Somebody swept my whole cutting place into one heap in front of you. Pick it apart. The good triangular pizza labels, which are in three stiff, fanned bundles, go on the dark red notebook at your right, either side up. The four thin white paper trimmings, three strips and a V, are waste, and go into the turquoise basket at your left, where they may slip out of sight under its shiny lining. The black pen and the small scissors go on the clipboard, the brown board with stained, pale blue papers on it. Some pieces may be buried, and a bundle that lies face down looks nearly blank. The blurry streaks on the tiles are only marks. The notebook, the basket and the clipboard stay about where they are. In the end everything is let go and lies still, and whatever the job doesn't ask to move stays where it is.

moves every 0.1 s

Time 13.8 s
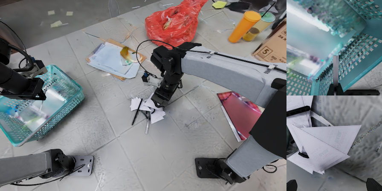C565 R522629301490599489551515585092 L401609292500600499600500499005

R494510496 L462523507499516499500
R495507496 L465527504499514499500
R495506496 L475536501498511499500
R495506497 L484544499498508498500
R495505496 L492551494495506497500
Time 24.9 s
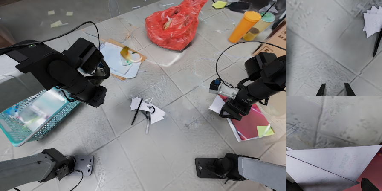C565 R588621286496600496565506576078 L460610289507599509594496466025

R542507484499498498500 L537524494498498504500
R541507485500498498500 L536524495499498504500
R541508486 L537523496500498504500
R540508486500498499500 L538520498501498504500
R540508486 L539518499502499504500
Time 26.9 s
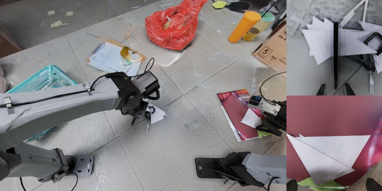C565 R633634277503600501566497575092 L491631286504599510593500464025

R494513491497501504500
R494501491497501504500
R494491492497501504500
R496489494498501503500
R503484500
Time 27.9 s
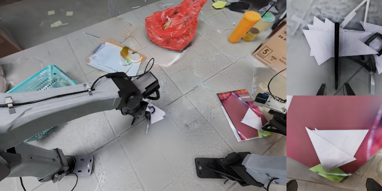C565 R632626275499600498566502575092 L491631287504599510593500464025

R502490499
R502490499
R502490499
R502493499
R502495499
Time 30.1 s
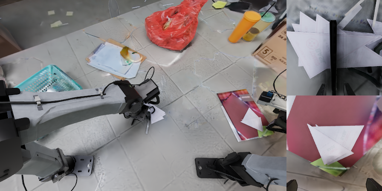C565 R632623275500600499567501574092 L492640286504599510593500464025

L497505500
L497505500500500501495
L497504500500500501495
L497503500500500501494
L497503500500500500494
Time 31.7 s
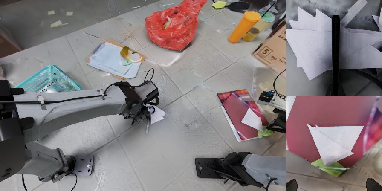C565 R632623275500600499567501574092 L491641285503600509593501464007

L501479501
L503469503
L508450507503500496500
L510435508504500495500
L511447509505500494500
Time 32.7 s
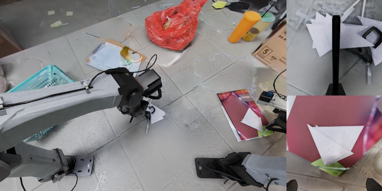C565 R632623275500600499567501574092 L490626285501600508593502464007

L504488504503500497500
L503490503502500497500
L502494502
hold
hold
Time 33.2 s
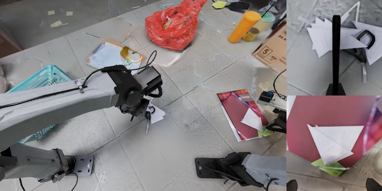C565 R632623275500600499567501574092 L492624286504599510593500464007

hold
R486500502500498500500 L497500510501505501500
R473500504500496499500 L493500520503510501500
R460501505499495500500 L490501530504514502500
R453505505498495501500 L486503535504516503500
R455508503497497501500 L489504536505518503500
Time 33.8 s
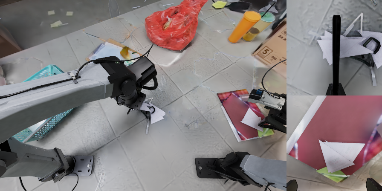C565 R621621279502600502560497580092 L489621294505599514588502453007

R455508501496498501500 L490507536504519504500
R455507501496498500500 L489510535504520505500
R457508500496499500500 L489511534503519505500
R458508499496499500500 L489510535503519505500
R458508499495500499500 L490510536504519505500
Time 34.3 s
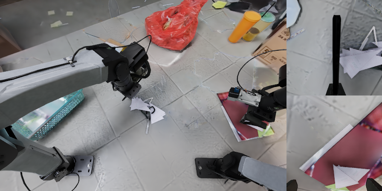C565 R603621283502600502552497585092 L485621307506598519576508435007

R459508498495500499500 L490511535504519505500
R460508498496500498500 L489511534503519505500
R460508498496500498500 L488511535503519505500
R462507498496500498500 L489511534503519505500
R462508498495500498500 L489512534503519505500
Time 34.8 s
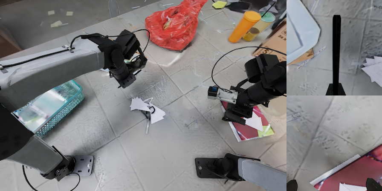C565 R585621286502600501544498590092 L480620321507597525560516421007

R461508499496500497500 L490512535503519505500
R463508500496500497500 L490512534503518505500
R463507502496501497500 L490512534503519505500
R463506506496501497500 L490513534503519506500
R464504508498500497500 L490513533502518506500
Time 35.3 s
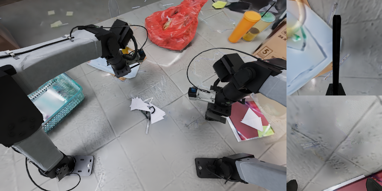C565 R568621287503600499537500593092 L476620334507595530540525412007

R463504508498500497500 L489514534502518506500
R461504508498499497500 L489514535503519506500
R462504508498499496500 L489514533502518505500
R462504507498499496500 L490514533502518505500
R461504508498499496500 L491515534502519505500
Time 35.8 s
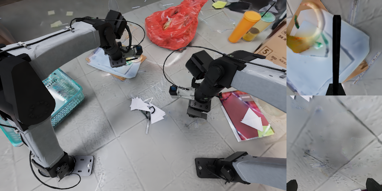C565 R551621290504600498530501595092 L471619348507593536519534408007

R462505508499499497500 L491516532502518505500
R461506508499498497500 L491517531501518505500
R461506507499498496500 L491516532501519505500
R461506507498498496500 L492516531501518504500
R461507507498498496500 L491520529501518505500
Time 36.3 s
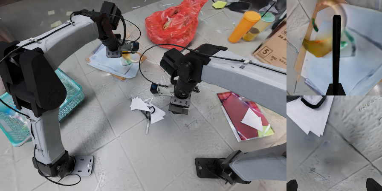C565 R534621293506600497523502597092 L467619363507591542497542409007

R460507508499497497500 L491523529500518505500
R460507507499497497500 L491524528500518505500
R459508506499496497500 L491532528499514504500
R458509507499496497500 L491539527499511502500
R460509506498496497500 L492543525498508501500
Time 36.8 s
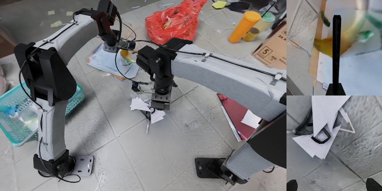C565 R517620297507600497516502599092 L463623375508589545479546414007

R459510506498496496500 L495544518497506499500
R458510506498496497500 L497541512497504498500
R458512506499496497500 L499536508497502498500
R459517505499497497500 L500532504496502497500
R459523505499498497500 L500531503496501497500
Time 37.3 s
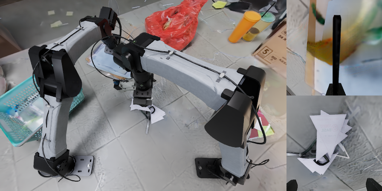C565 R501620301508600497508503600092 L462631379508589544476545414007

R462526504499499497500 L500529502496501497500
R472532501499500497500 L500527502496500497500
R481536500 L500526501496500497500
R490529498499502497500 L500524501496500497519
R493521498 L500523501497500497519
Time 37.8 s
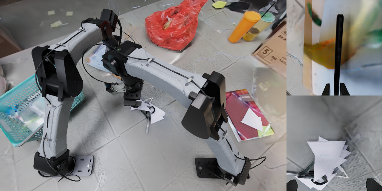C565 R493627302510599496507504600092 L462633379508589544475545414019

R495516497 L500521501497500497511
R495515498 L499521500496500497500
R495515497 L499511497497500497500
R496514497 L499502496497500497500
R497513497 L499502495497500497500
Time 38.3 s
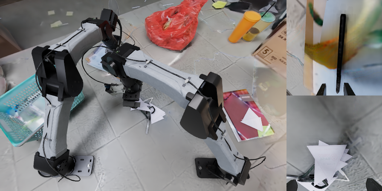C565 R492629301510599496508504600092 L462633379508590544475544414025

R499509498 L499495496499500497500
R500505500 L500488498500500496500
L500484497501500496500
L500482497501500496500
L500483497501500496500
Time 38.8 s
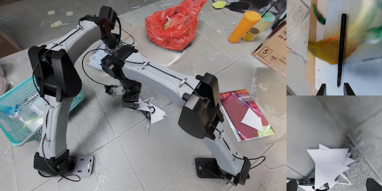C565 R491631301511599495509504600092 L462629379508589545476545414025

L500487497500500496500
L500491496500500497500
L501491497500500496500
L501489497500500496500
L501493496499500497500
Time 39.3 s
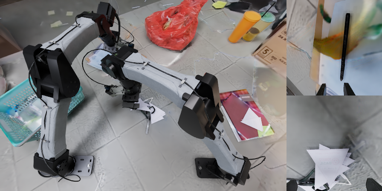C565 R491631301511599495509504600092 L462626378508589546476546415025

L501496497499500497500
L501496499500500496500
L501496499500500496500
L501496499500500496500
L501496499500500496500
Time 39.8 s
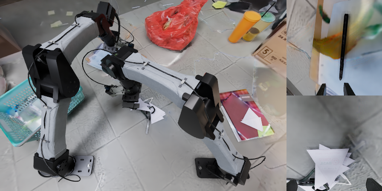C565 R491631301511599495509504600092 L462625378509589546476546415025

L501498499500500497500
hold
L499504499
L499505499
L499504499
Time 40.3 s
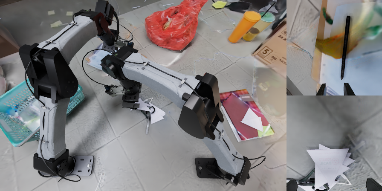C565 R491631301511599495509504600092 L462624378511588546477547415025

L499504499
L499502500
L500500501
hold
R501506499
R501512498499499500500
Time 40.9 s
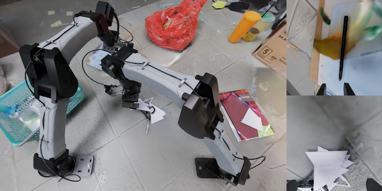C565 R491632301510599496509504600092 L462625377511589545477546414025

R503517496
R503516496
R503514496
R503511496
R502505497
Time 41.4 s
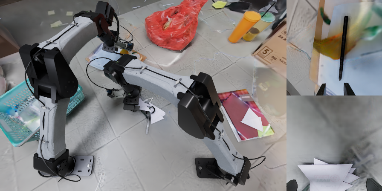C565 R491639301511599495509504600092 L462625377511589545477546414025

R502501497
R502500498
R502500498
R502500498
R502500498
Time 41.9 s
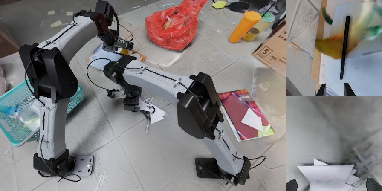C565 R491640300511599495509504600092 L462624378511588546477547415025

R501499499
R500498500 L500502499
R500503500 L500502499
R500508500 L500502499
R501507499 L500502499
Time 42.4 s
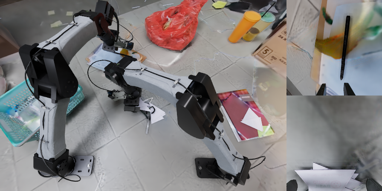C565 R491641300511599495508504600092 L462624378511588546477547415025

R501504499 L500502499
R501504499499500501495 L500502499
R501504499499500501495 L500502499
R501504498499500500494 L499502499
R501503497498500500494 L499502499
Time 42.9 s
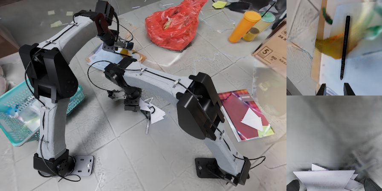C565 R492641301512599497508502600085 L462624378511588546477547415025

R501503497497500501494 L500502499
R500503496497501501494 L500502499
R500503495497501501494 L500502499
R500503494497500501494 L500502499
R500503494496501500495 L500502499
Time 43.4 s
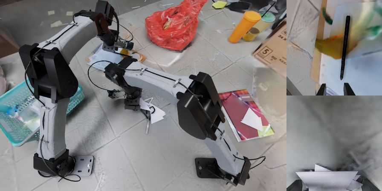C565 R492641302511599498508501600079 L462624378511588546477547415025

R500503494496501500495 L499502499
R500498495496501501507
R499493495497500501500
R499483495497500501500
R498473496497501502500
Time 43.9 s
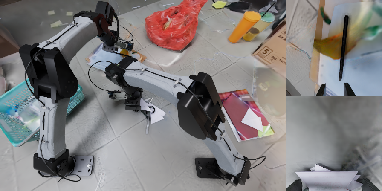C565 R493640300513599494508505600079 L462625378511588545477547415025

R494455501500501504500
R491440506503501506500
R491453507504501506500
R492472508505501506500
R496486504503501503500
